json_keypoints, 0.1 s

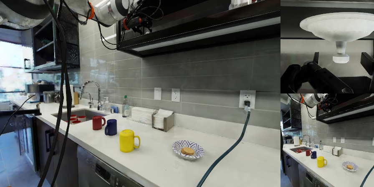R 753 106 713, 92 10 -37, -11 99 -1, 76. Camera 109 -429 359, 73 67 -9, 68 -74 0
{"arm": {"points": [642.1, 93.7, 757.1, 758.4, 58.4, 713.2, 747.6, 153.6, 712.6]}}

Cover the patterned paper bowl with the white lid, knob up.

{"arm": {"points": [665.6, 102.8, 762.1, 781.7, 68.5, 716.7, 770.3, 163.9, 717.3]}}
